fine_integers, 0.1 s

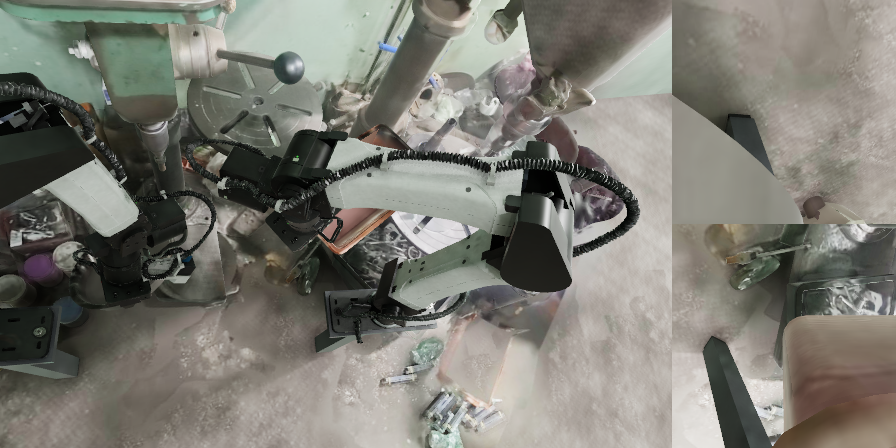R 139 -164 501, 27 -27 -92, 57 -73 38, 5. L 70 134 298, -31 6 -95, -92 -28 28, 7. Camera -127 -9 1100, 38 -30 -88, -12 -95 27
13910,-16423,50065,26243,9108,2340,492,6971,13352,29838,23735,-17874,-4230,679

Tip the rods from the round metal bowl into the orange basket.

15636,-21738,52001,25900,7457,2257,0,9283,12145,27370,25190,-19507,-3396,0
